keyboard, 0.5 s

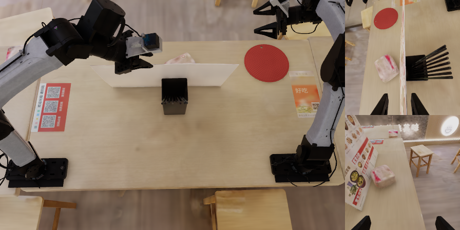R 292 741 649, -94 34 8, 8 0 100, 79. L -66 638 423, 69 70 19, 2 24 -97, 30. Camera 940, 0 93 38, 100 0 0

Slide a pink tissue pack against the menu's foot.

L> a31 r18 s17 z20
